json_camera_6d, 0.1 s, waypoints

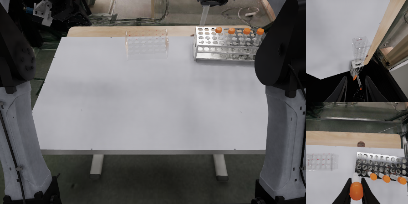R 161 -291 635, -3 3 100, 100 -4 3, 20. L -184 -237 600, 45 25 85, -9 -94 33, 35. Camera 559, 0 -59 -81
{"right": {"position": [0.161, -0.291, 0.635], "rotation": [-0.042, -0.999, 0.024, 0.999, -0.041, 0.034], "gripper": 0.020}, "left": {"position": [-0.184, -0.237, 0.600], "rotation": [-0.886, 0.224, 0.406, -0.089, -0.941, 0.326], "gripper": 0.035}}

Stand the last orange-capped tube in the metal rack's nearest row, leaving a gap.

{"right": {"position": [0.165, -0.287, 0.639], "rotation": [-0.046, -0.998, 0.039, 0.999, -0.045, 0.027], "gripper": 0.000}, "left": {"position": [-0.189, -0.233, 0.609], "rotation": [-0.883, 0.237, 0.404, -0.096, -0.936, 0.339], "gripper": 0.036}}
